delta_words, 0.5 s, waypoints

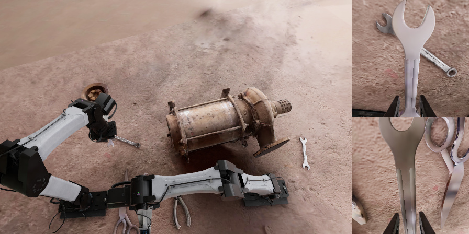R -123 778 75, -9 100 -2, -99 -10 -8, 28. L -302 762 333, 0 100 -1, 96 0 26, 29. Camera 864, -1 86 50, 100 1 0

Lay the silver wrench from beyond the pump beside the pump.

R left 5 down 47 near 6 tipaway 1 ccw 7 tipright 2 close 28 L right 0 tipaway 0 close 29
